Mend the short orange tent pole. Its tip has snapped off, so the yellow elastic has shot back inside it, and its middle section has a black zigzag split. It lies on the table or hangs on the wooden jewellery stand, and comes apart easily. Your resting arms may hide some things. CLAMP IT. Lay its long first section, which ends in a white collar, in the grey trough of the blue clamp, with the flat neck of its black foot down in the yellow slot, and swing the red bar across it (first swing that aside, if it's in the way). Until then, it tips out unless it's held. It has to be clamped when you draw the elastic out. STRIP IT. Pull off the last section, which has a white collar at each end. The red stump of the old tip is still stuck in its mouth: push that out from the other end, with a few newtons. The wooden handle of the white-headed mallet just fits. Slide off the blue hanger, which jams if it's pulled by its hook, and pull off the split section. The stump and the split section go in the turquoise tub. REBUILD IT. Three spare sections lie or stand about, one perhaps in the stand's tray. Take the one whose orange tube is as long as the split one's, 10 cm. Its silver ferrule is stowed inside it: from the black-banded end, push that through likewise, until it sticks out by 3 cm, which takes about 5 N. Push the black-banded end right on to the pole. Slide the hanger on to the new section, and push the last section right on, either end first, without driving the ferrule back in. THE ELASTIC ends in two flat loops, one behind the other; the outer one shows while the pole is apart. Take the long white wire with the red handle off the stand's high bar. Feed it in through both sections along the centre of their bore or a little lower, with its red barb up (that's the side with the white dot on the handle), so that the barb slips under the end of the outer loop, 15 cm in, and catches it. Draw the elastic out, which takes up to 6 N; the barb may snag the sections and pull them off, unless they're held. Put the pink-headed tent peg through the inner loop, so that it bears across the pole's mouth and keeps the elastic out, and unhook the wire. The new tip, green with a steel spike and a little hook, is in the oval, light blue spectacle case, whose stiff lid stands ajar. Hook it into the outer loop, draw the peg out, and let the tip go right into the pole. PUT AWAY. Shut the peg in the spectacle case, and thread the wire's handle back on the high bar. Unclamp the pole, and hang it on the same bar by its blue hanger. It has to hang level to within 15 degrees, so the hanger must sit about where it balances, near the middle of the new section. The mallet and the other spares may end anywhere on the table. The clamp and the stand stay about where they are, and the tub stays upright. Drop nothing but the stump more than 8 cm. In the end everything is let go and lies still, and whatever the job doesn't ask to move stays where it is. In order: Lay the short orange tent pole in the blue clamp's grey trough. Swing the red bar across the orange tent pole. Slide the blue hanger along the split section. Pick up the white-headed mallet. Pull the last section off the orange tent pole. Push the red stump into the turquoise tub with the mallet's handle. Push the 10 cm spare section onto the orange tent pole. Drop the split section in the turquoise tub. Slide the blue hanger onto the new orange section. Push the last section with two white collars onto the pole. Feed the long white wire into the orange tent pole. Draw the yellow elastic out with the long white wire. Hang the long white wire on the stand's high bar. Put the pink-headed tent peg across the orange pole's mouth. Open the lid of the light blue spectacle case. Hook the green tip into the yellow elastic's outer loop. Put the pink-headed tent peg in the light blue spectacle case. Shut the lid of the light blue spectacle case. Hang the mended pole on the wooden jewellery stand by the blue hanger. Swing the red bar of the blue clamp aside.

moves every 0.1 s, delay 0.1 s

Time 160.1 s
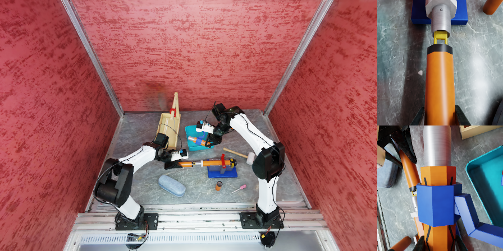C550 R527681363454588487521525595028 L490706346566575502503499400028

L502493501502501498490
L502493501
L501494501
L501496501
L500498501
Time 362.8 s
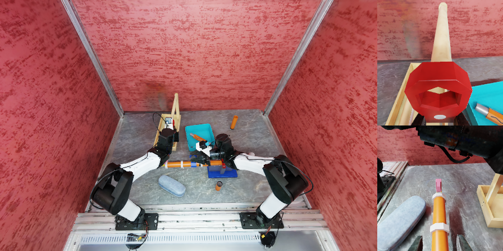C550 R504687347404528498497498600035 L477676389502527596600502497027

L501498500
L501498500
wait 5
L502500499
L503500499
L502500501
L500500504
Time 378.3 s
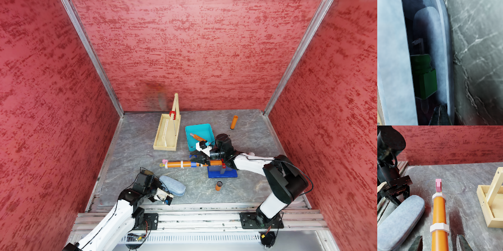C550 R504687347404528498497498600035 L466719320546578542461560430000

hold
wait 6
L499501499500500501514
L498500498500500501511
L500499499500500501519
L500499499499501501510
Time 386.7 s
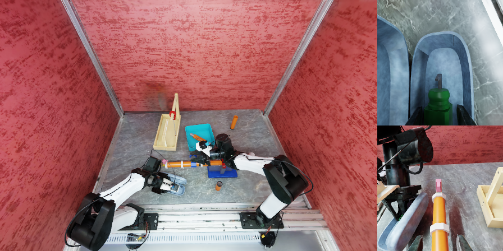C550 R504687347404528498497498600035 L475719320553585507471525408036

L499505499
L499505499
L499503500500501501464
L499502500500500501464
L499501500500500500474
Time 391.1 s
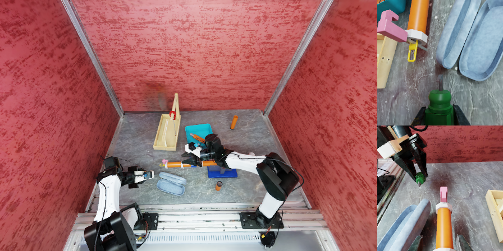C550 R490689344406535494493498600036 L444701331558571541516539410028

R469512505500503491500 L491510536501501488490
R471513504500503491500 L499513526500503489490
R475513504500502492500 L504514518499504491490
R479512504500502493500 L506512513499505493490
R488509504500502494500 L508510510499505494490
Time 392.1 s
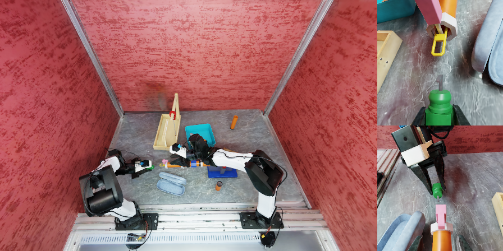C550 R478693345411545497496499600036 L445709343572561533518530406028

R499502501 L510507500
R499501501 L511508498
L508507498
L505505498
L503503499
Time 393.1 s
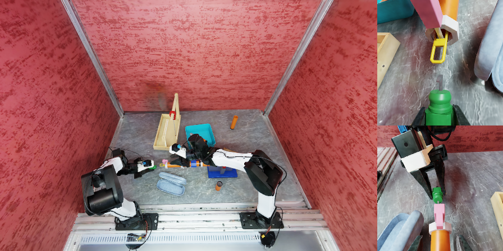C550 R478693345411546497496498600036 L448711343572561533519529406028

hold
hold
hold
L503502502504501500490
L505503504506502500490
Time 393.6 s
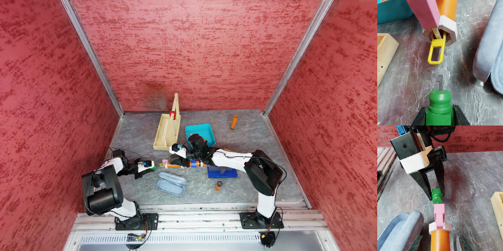C550 R478693345411546497496498600036 L449711343573560533518529406028

L505503504507502500490
L505501506506502500490
L506500506506501500490
L507499505504501500490
L507499504
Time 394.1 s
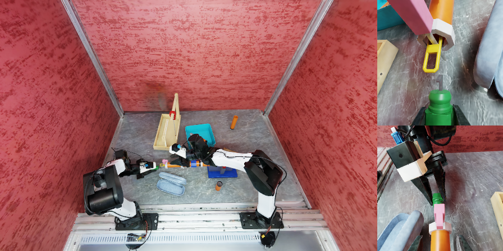C550 R478693345411546497496498600036 L452713344574558534516535407028

L504498504
L501499504
L499499503
L499499502
hold
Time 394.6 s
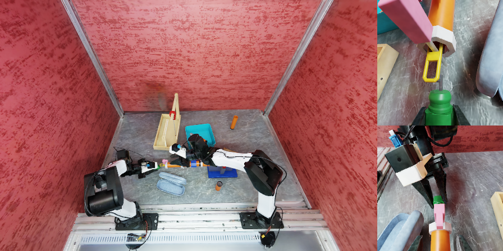C550 R478693345411546497496498600036 L453712344574557535516536408028

hold
L501499502
L503499503501501501490
L504499504501502501490
L504499505501503501490
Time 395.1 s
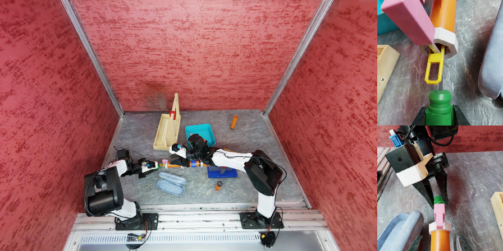C550 R478693345411546497496498600036 L454712345574557534515536408027

L502499505
L500499505
L498499505
L498499505
L498499506
L498499506
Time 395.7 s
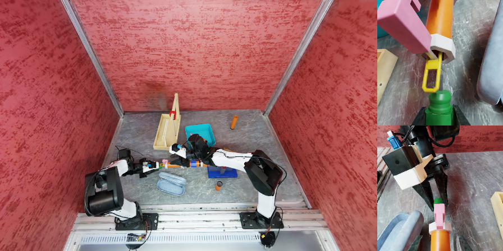C550 R478693345411546497496498600036 L455712345575557534513537408027

L498500504
L499502501
L500503499
L500502499
hold
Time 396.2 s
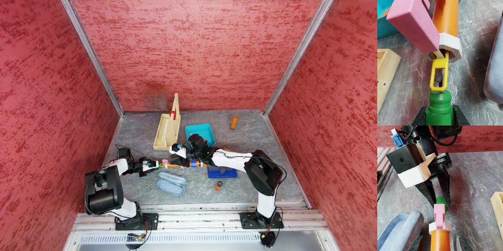C550 R478693345411546497496498600036 L454712346575557534513537408027

hold
R493503500500499499500 L499500498
R486507500501499497500 L498499497501499500490
R482510500501499496500 L498497497502499501490
R482511499502499495500 L498495498503499501490
R486512501502500495500 L498493498504499501490
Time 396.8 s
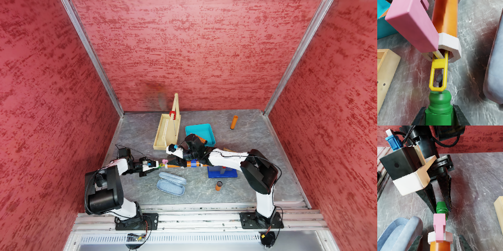C550 R472695345412547495493497600036 L454711346575557534513538408027

R488511502502501496500 L497492497504498501490
R490510502501502497500 L497493497504498501490
R490510502501502497500 L496494496503497501490
R493507502 L493496497502496501490
R496503503 L491498497502496501490
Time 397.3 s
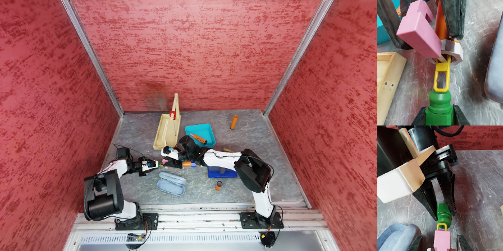C550 R467698345413549495493496600036 L454708346574557537513542410027

R500502503 L492499497501496500490
R500501503 L495500496
R500502502500502499464 L498500495
R501502502500502499464 L499499496
R501502502500501499485 L498499496
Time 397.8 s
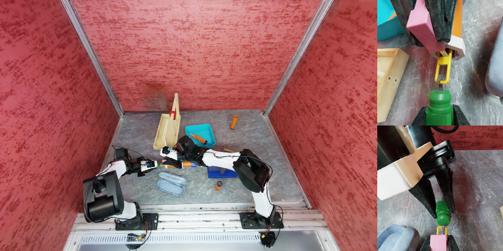C550 R467698345413550496493496600013 L452708346573557539515542411027

R501501501500501499488 L498499498
R501501501500501499488
R501501501500501499488
hold
hold
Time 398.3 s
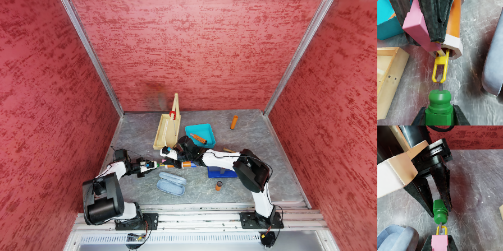C550 R467698345414550497494495600013 L452708345572556540516543411027

L497500501500499501490
L494501502501498502490
L491502503501497503490
L488503503501496503490
L488503504501496504490
L485505505501495505490
L483505506501495507490
L483506507501495507490
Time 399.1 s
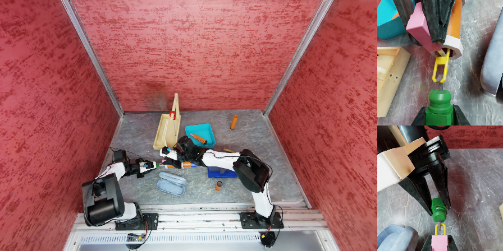C550 R467699345414551498494495600013 L451708345572555542519543412027

L485505507501496507490
L487505506501496507490
L487505506501496507490
L487505506501496507490
L487506506500496507490
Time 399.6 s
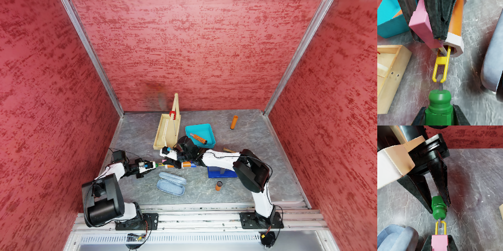C550 R467699345414551498494495600013 L450708345572555543519543412027

L487506506500496507490
L487506506500496507490
L487506506500496507490
L487506506500496507490
L487506506500496507490
L487506506500496507490
L487506506500496507490
R499496500 L487506507500496507490
R498493500 L487506507500496507490
R498489500 L487506506500496507490
R498484500 L487506506500496507490
R498477501 L487506506500496507490
R498470501 L487506506500496507490
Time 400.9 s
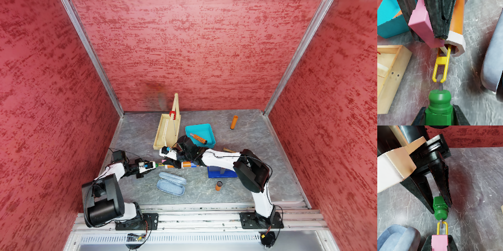C550 R467698345415552496494497600013 L450708345572555543519543412027

R499464501 L487506506500496507490
R499459500502500503490 L487506506500496507490
R500456500502500504490 L487506506500496507490
R500457500502500503490 L487506507500496507490
R511463502502500503490 L487506507500496507490
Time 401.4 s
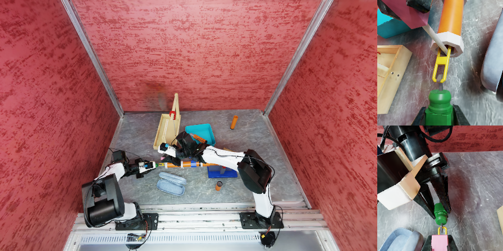C550 R466689345415553496494498600013 L450708345572555543519543412027

R522469503502500503490 L487506507500496507490
R536475503502500503490 L487508504496496510490
R549483505 L488510502492495513490
R552491507 L489510501490495515490
R550494506 L491507503491497515490
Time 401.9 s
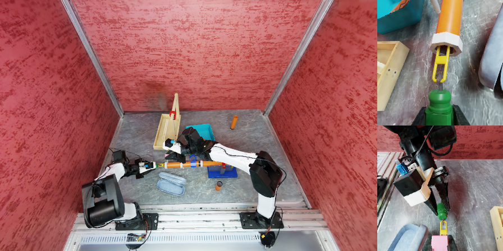C550 R478681346414551497496499600014 L450709344569560541519540410027

R539492498503499501490 L491505505492497515490
R534491493503497502490 L491505505492497514490
R528489495504496502490 L491505504493497513490
R517489498504497503490 L491504504493497514490
R508492498504497503490 L492504504492497516490
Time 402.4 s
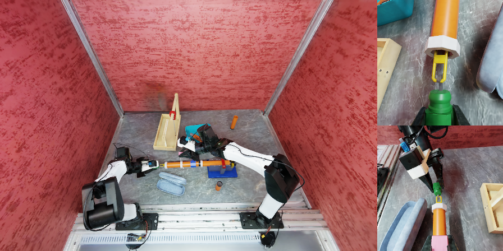C550 R492680347415552498497499600014 L452708344565568535515534407027

R502495495503497502490 L494503504490497518490
R501495496503497502490 L494503503490497520490
R501494497503498502490 L494504502489496520490
R500493498504498503490 L493505500489496520490
R500494498503498503490 L492505502491496518490
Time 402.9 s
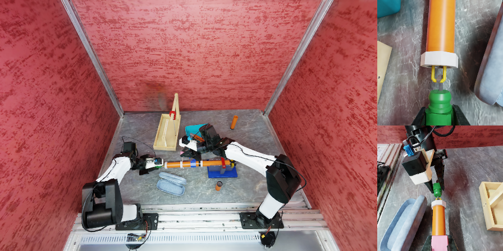C550 R493680347415552497496499600014 L456707344556578527507527404027

R499494499503499503490 L492505503493497516490
R499495501503499502490 L492505503494497514490
R499497501 L492505504495498512490
R499498501 L492506504496498511490
L490507504496497510490
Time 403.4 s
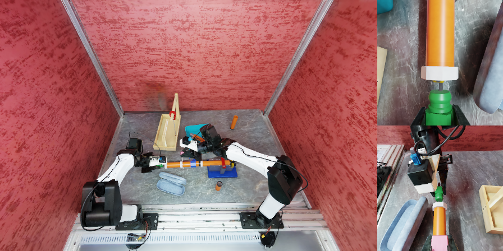C550 R493679346414551497494496600014 L458705345551583523504524403027

L489507504497497510490
L488507504497497509490
L488507504498497509490
L488507504498497509490
L488507504498497509490
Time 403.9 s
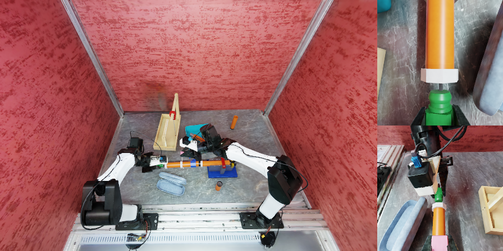C550 R492679346414550497494496600014 L458705345550584522504523403027

L489506504498498508490
L490505503499498507490
L492504502499499506490
L494503501500499504490
L496502501
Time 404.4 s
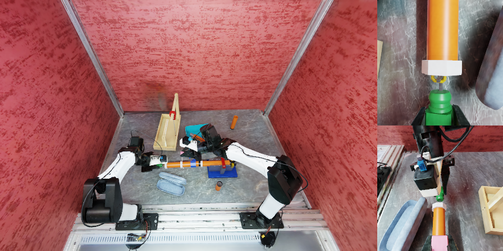C550 R492679346414550497494496600014 L456706345545587521504521402027

L498502501
hold
hold
hold
hold
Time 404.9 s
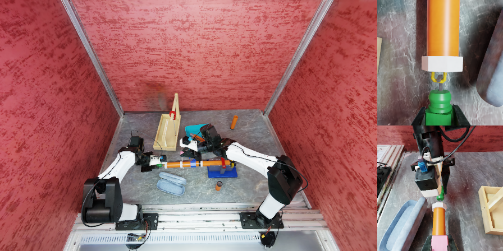C550 R492679346414550497494496600014 L456707345544588521504521402027

L503501499500501500490
L506500499500502500490
L509500498500504500490
L510500498500504500490
L509500499500504500490
L509499500500504499490
L509499500500503499490
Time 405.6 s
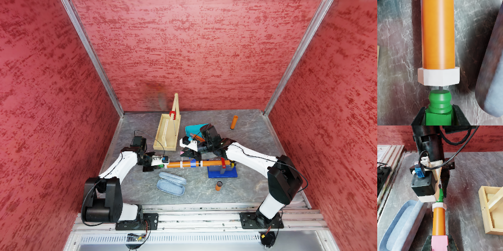C550 R492679346414550497494496600014 L459707345544588520500522402027

L509499500500503499490
L509499500500504499490
L508499500499503499490
L508499499499504499490
L509499498499504499490
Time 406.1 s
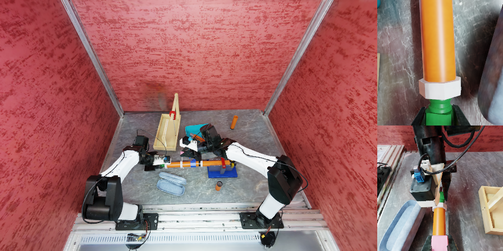C550 R492679346414550497494496600013 L461707346545588519497522403027

L510498498499504499490
L512497498500505499490
L514497497500505498490
L515497497499505497490
L515497497499505496490
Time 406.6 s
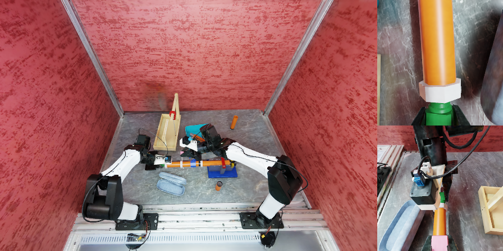C550 R492679346414551497494496600013 L461707347541589519495523403027

L514497496499505495490
L514497495499504494490
L514498495499504494490
L514498495499504494490
L514498495499504494490
L513498495499504494490
L512498496499504494490
